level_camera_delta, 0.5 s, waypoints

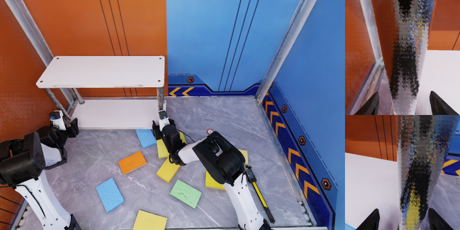R -61 713 569, -36 17 92, 93 -1 36, 64. L -514 712 570, -7 16 98, 100 1 7, 65. Camera 810, 0 76 65, 100 0 0

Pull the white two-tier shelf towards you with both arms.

R503491504504501503500 L498491501504498500499
